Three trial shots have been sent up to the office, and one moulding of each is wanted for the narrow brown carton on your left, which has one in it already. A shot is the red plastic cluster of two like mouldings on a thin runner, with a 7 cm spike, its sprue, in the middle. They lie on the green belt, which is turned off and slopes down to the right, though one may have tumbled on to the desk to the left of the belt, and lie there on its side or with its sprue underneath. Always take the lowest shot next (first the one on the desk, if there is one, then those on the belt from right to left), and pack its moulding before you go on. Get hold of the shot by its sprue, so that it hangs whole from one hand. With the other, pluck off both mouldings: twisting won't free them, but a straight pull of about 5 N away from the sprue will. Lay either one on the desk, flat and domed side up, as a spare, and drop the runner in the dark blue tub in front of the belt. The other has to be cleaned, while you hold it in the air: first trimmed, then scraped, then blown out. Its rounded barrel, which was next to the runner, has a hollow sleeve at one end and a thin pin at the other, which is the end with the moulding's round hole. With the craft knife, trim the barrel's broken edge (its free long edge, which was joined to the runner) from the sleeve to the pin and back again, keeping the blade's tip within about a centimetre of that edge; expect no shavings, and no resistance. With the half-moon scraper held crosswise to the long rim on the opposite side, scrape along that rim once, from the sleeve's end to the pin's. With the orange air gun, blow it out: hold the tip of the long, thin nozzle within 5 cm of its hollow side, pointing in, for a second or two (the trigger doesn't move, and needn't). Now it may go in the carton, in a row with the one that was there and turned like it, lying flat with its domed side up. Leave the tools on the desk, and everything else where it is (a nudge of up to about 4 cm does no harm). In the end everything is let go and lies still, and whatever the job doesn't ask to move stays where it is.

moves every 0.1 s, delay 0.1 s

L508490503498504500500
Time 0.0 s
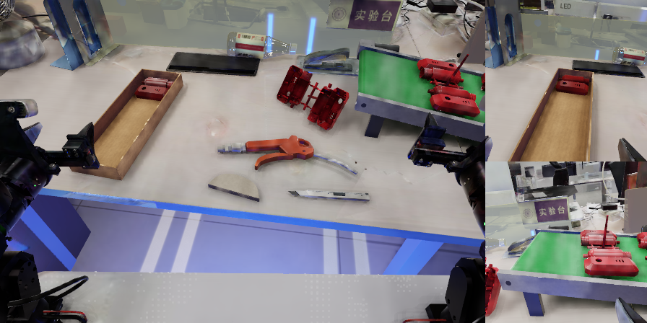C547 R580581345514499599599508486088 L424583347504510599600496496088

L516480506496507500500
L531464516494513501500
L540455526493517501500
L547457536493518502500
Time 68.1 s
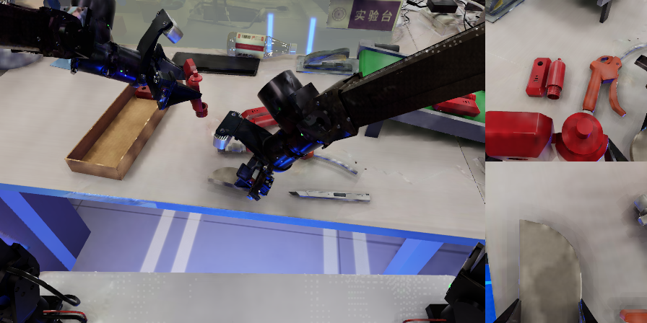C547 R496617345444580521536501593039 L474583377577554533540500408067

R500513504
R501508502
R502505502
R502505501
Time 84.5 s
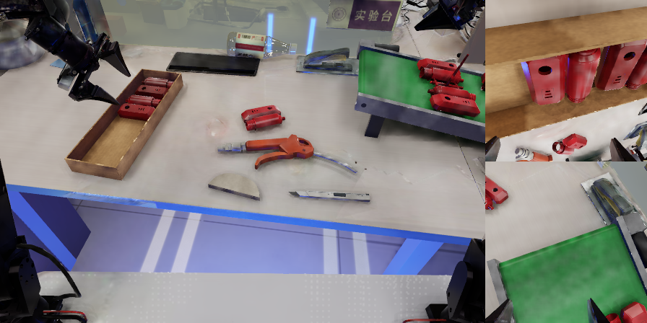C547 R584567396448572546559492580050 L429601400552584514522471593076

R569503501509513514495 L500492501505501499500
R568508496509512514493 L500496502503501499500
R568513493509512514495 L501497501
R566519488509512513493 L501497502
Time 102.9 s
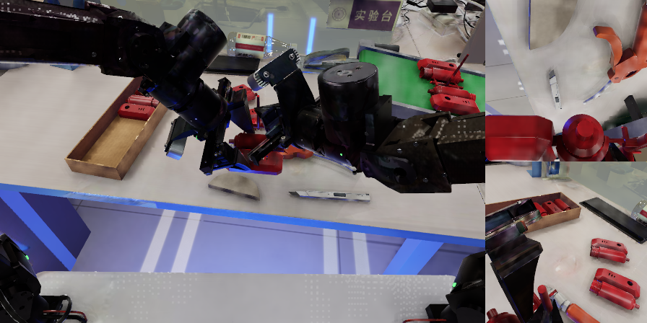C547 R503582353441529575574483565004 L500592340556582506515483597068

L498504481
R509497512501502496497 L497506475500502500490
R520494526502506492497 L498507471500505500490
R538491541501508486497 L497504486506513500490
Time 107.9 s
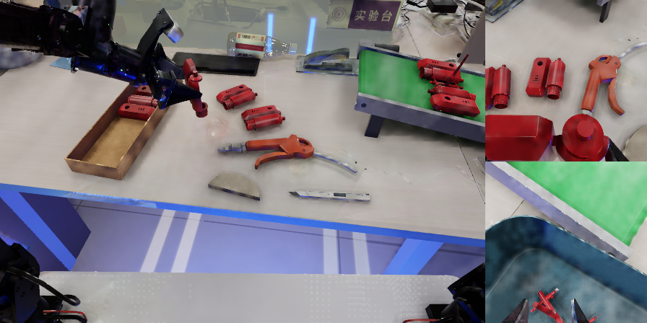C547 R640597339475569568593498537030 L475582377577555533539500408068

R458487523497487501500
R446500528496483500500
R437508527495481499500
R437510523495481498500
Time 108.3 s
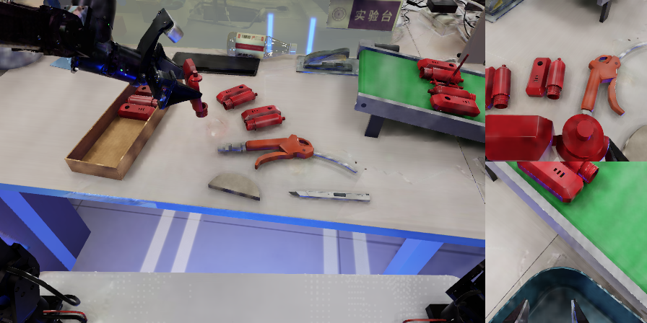C547 R624592349463570561585499553030 L475582377577555533539500408068

R436510517496481497500
R435511512496481497500
R434512506497481496506
R435512501497480496506
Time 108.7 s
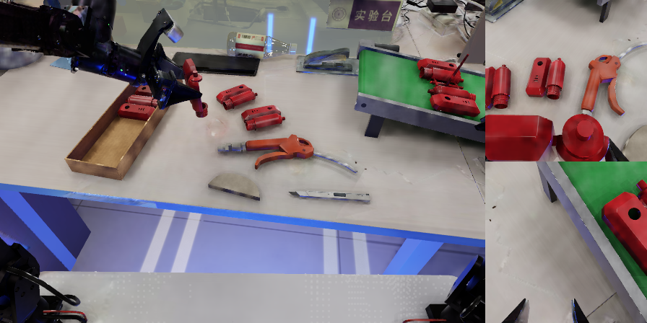C547 R598595356450573545567500574031 L475582377577555533539500408068

R435513495497480496505
R435513490498480496500
R437514482499479495500
R439514478499479495500
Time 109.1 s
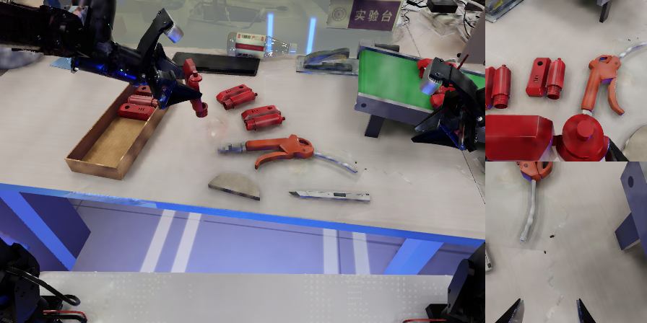C547 R574599354442576530547501588037 L475582377577555533539500408068

R444515472499479495500
R448515469500480495500
R463512474501485496500
R476509481501489497500
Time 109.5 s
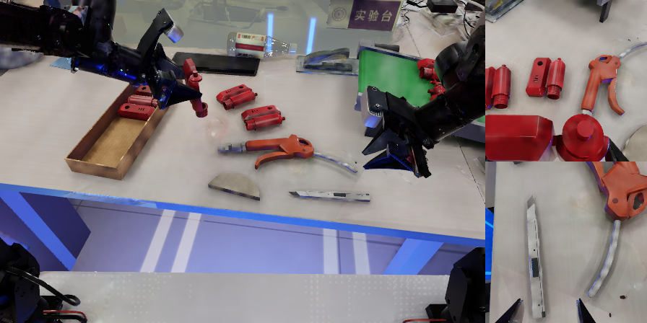C547 R549604342440579510517500599037 L475582377577555533539500408068

R490506491501495497500
R497504497
R501502501
R502502501
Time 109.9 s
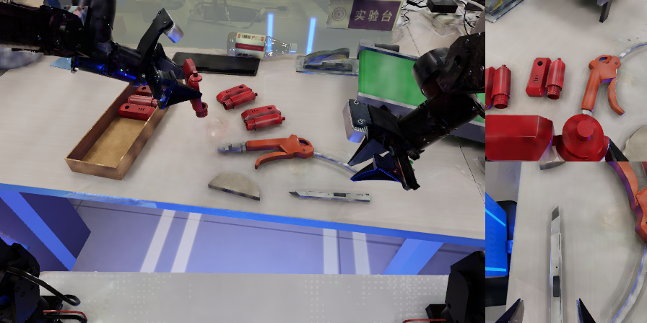C547 R544606339440580506510499600037 L475582377577555533539500408068

R502502501
R502502501
hold
hold
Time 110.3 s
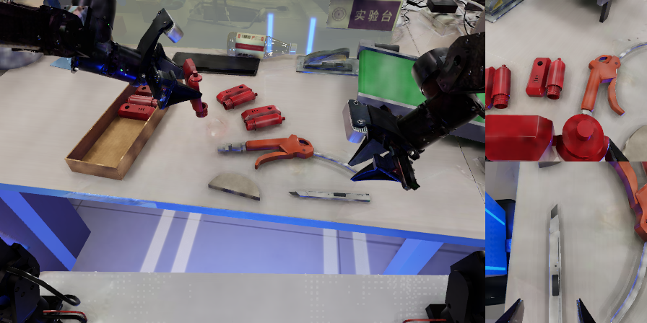C547 R545606339441580507510499600037 L475582377577555533539500408068

hold
hold
R495514500
R490528499
R487535501
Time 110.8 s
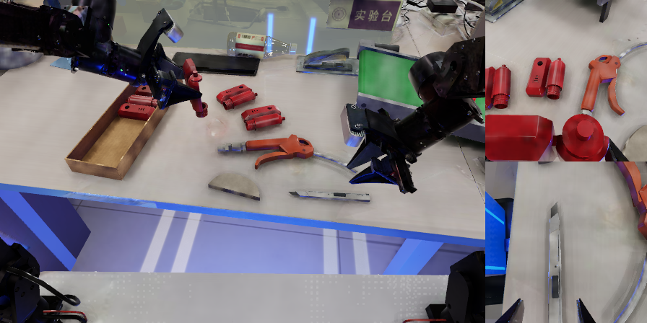C547 R544609338441581506509500600037 L475582377577555533539500408068

R486535504
R489526506
R492518505
R495508505
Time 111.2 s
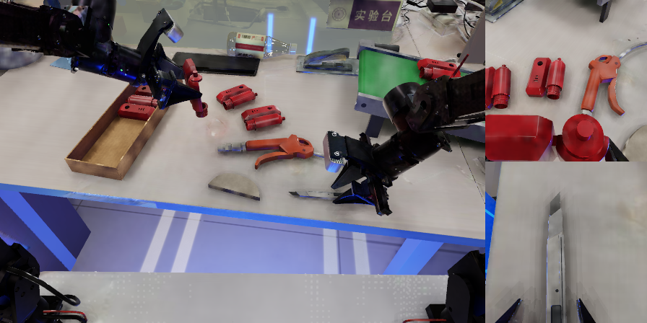C547 R539621338442581505509500600037 L475582377577555533539500408068

R498503502
R500502501500500500464
R500502500500500500463
R501502501500500499477
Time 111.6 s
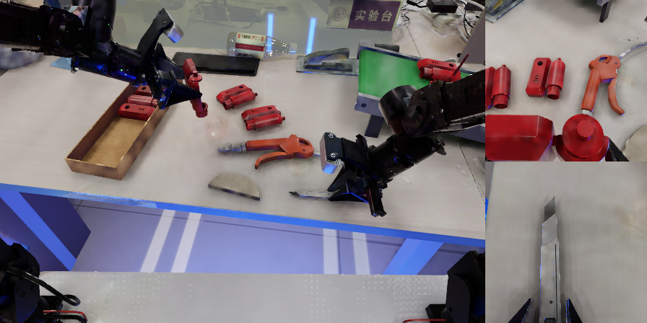C547 R538622339440580506510499600018 L475582377577555533539500408068

R502502500500500499487
R502502500500500499487
R501502500500500499487
hold
R502501500
R502501500
R501502500
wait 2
R502501500
R502501500
R501487501
R500473502
R487459519500498500490
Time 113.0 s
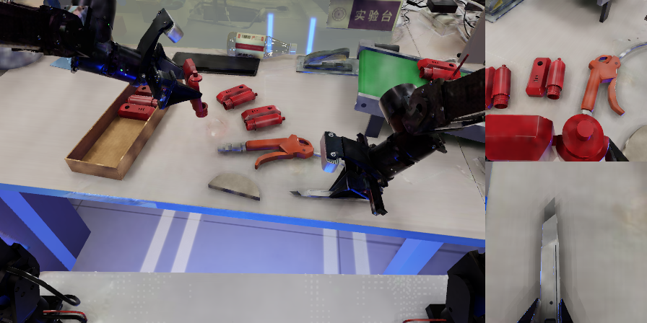C547 R539621339442581507510499600014 L475582377577555533539500408068

R474454534500496502490
R462456544499495503490
R456460544498495502490
R449464540498494502490
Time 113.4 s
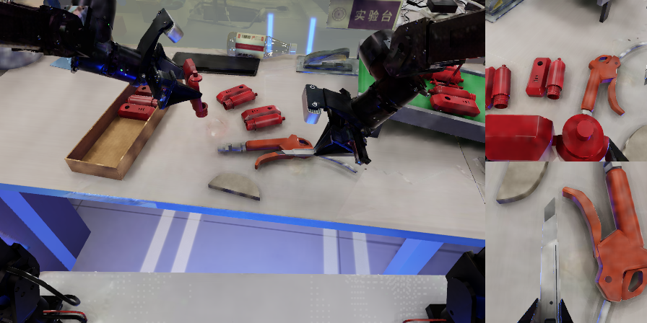C547 R529605355442582505504497600014 L475582377577555533539500408068

R446465536498494502490
R453476521498496502490
R461485507498498502490
R478492499
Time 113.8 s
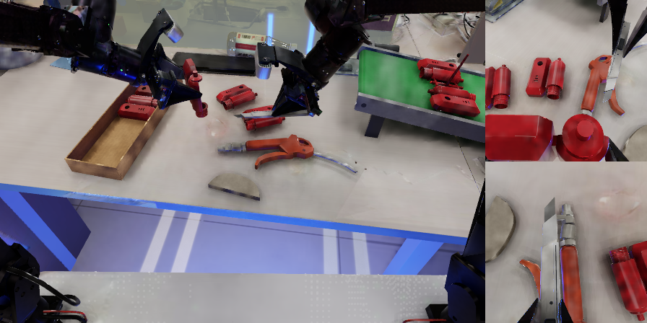C547 R511596368442581501497497600014 L475582377577555533539500408068

R490493499
R498494500
R498494499
R498493499
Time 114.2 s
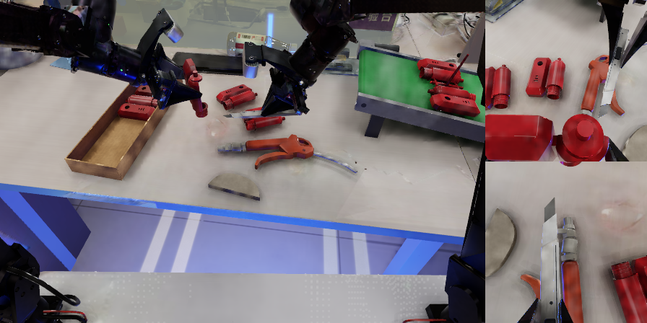C547 R508596368442582500497498600014 L475582377577555533539500408068

R497494499
R498495499
R498496499
R499497499
